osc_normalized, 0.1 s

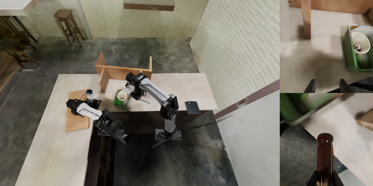R 229 36 500, -5 3 -100, 80 -60 -6, 22. L 190 346 479, 72 -22 -66, -12 -97 20, 37. Camera -170 6 1317, 48 2 -88, 7 -100 2

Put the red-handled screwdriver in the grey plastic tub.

[-0.008, 0.157, -0.018, 0.016, -0.030, 0.082, 1.00, 0.000, 0.000, 0.000, 0.000, 0.000, 0.000, 0.21]
